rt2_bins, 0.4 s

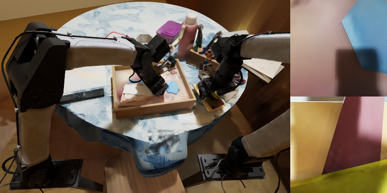R 262 -296 55, 0 0 -100, 24 -97 0, 80. L 319 -71 56, 23 -32 -92, -85 -52 -3, 85. Camera -86 -1 547, 58 -4 -81, -4 -100 2

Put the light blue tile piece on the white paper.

0 128 128 128 128 128 128 148 121 136 126 128 128 160 76
